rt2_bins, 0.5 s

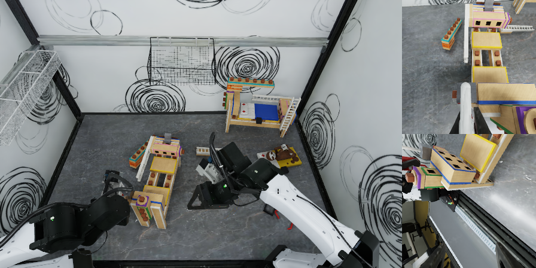R 145 -55 233, -11 69 -72, 29 -67 -69, 56. L 171 177 223, 73 -14 -67, -15 -99 4, 10. Camera -131 -49 897, 64 -2 -77, -1 -100 1

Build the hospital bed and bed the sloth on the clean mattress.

0 128 128 128 128 128 128 97 131 126 133 124 125 129 255
